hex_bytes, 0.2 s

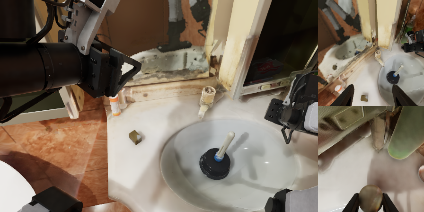R 388 485 402, 36 68 64, 88 -1 -48, 34. L -65 204 292, 60 40 69, 75 0 -66, 59. Camera 543, 0 74 67, 100 0 0

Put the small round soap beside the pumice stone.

8326C663B95C857713B2980080080080080080059B
